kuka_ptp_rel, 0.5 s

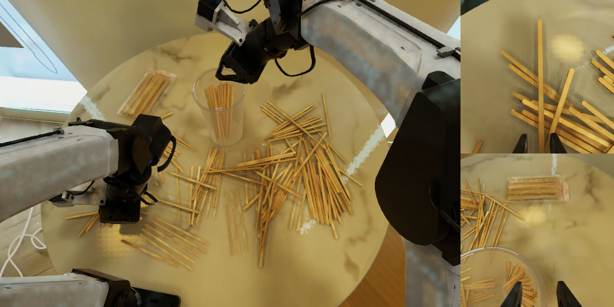R joints 28 127 116 -47 -33 -37, 442 107 159, 14 69 -71, 97 -25 -6, 33. L joints -5 86 38 -55 -29 -113, 169 300 32, -15 51 -85, 97 26 -2, 21. Camera 60 0 551, 45 15 -88, 16 -98 -8

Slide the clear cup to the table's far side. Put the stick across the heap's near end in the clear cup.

R: PTP_REL {A1 0.04, A2 -0.13, A3 -0.17, A4 0.09, A5 0.02, A6 0.04}
R: GRIP(31.4)
L: PTP_REL {A1 0.05, A2 -0.04, A3 -0.12, A4 0.12, A5 0.08, A6 0.20}
L: GRIP(20.8)
